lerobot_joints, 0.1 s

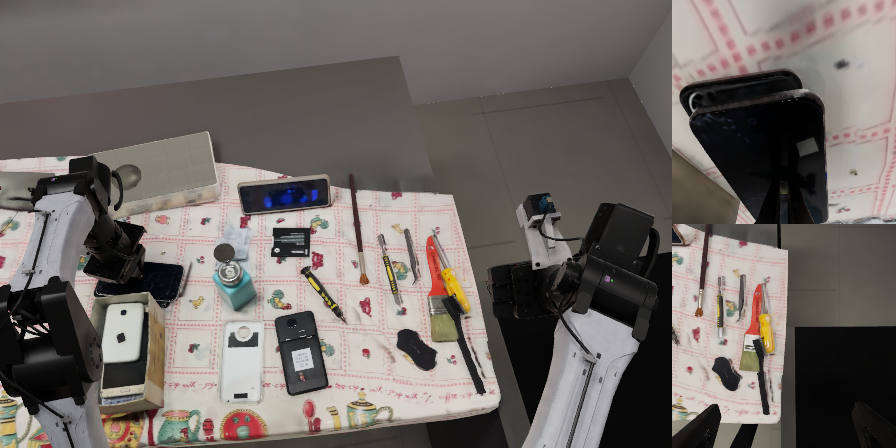R joints -37 72 73 -67 -17 -34, 253 -359 224, 48 0 -88, 0 -100 0, 94. L joints 2 136 115 -73 6 -61, 444 231 31, -7 -10 -99, 90 -44 -2, 7. Camera -9 -51 958, 47 -8 -88, -16 -99 0
{"right_j1.pos": -37.3, "right_j2.pos": 72.2, "right_j3.pos": 72.8, "right_j4.pos": -67.0, "right_j5.pos": -17.0, "right_j6.pos": -33.7, "right_grip.pos": 99, "left_j1.pos": 2.4, "left_j2.pos": 136.4, "left_j3.pos": 114.7, "left_j4.pos": -72.7, "left_j5.pos": 6.0, "left_j6.pos": -61.5, "left_grip.pos": 8}

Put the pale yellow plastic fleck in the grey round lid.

{"right_j1.pos": -37.3, "right_j2.pos": 72.2, "right_j3.pos": 72.8, "right_j4.pos": -67.0, "right_j5.pos": -17.0, "right_j6.pos": -33.7, "right_grip.pos": 100, "left_j1.pos": 3.0, "left_j2.pos": 137.0, "left_j3.pos": 125.5, "left_j4.pos": -82.3, "left_j5.pos": 5.4, "left_j6.pos": -61.0, "left_grip.pos": 2}
